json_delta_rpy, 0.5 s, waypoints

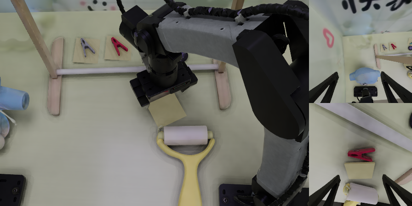R 230 -85 42, -3 -2 -100, 47 -88 0, 93. L 274 351 322, 49 0 -87, -1 -100 -1, 93. Camera -100 -87 703, 43 3 -90, 5 -100 -1

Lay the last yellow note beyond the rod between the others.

{"right": {"position": {"x": -9.2, "y": -2.0, "z": -3.4}, "rotation": {"roll": -0.2, "pitch": 0.9, "yaw": 0.0}, "grip": 1.00}, "left": {"position": {"x": 0.1, "y": 0.0, "z": 0.1}}}
